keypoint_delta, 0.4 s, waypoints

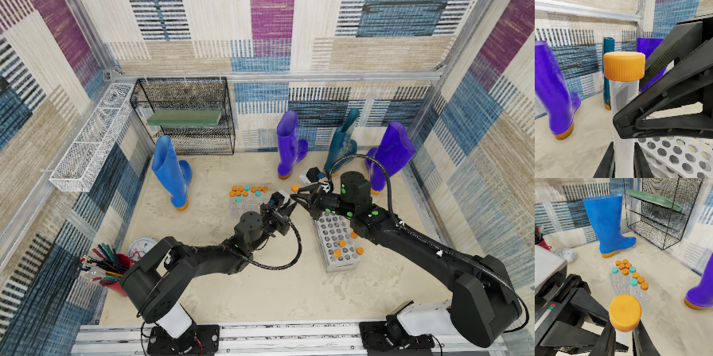R 79 644 450, -83 30 46, 49 2 87, 15. L 69 688 448, 70 3 72, 72 0 -70, 14. Camera 889, -1 78 62, 100 1 0

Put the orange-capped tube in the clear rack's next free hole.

R499500501503501502498500495 L492503492513508487488508511
